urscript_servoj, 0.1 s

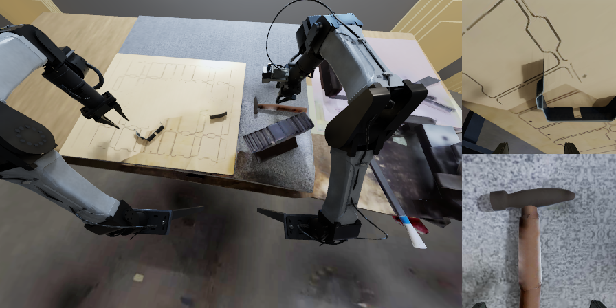R joints 8 142 140 -78 -14 -77, 506 -199 98, 13 27 -96, 99 -9 11, 73. L joints 20 123 110 -92 8 -30, 345 406 111, -19 -22 -96, 77 -63 0, 41. Camera 77 -17 539, 33 2 -94, 3 -100 -1
servoj([0.1396, 2.4824, 2.4454, -1.3604, -0.2472, -1.3401]) # right
rq_move(52) # right
servoj([0.3419, 2.1497, 1.9277, -1.6014, 0.1471, -0.5292]) # left
rq_move(142) # left

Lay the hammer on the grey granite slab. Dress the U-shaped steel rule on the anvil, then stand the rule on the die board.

servoj([0.1397, 2.4768, 2.4334, -1.3506, -0.2297, -1.3434]) # right
rq_move(51) # right
servoj([0.3377, 2.1545, 1.9276, -1.6025, 0.1460, -0.5301]) # left
rq_move(141) # left
